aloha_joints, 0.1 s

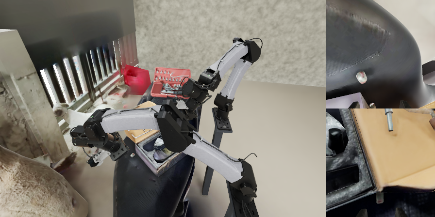R joints 39 66 35 -25 16 5, 246 -82 91, 58 13 -80, 43 -89 17, 31. L joints -4 146 133 -81 35 -43, 467 98 60, -11 -56 -82, 67 -65 36, 44. Camera 235 607 625, 9 -82 -56, -99 -11 0
[-0.077, 2.542, 2.325, -1.421, 0.617, -0.757, 0.48, 0.674, 1.149, 0.613, -0.436, 0.280, 0.092, 0.34]

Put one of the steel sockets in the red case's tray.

[-0.041, 2.571, 2.339, -1.423, 0.721, -0.662, 0.53, 0.652, 1.217, 0.568, -0.347, 0.274, 0.086, 0.33]
